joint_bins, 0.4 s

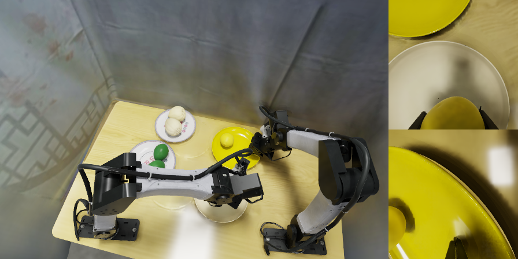R joints 10 101 51 -23 -24 35, 329 -182 17, 21 46 -86, -30 -81 -51, 0. L joints -78 109 81 -46 -17 -45, 134 -87 82, 35 -21 -91, -51 -86 0, 49. Camera -129 24 855, 54 2 -84, 6 -100 1

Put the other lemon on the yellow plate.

128 128 128 129 128 128 0 134 128 128 132 128 136 116
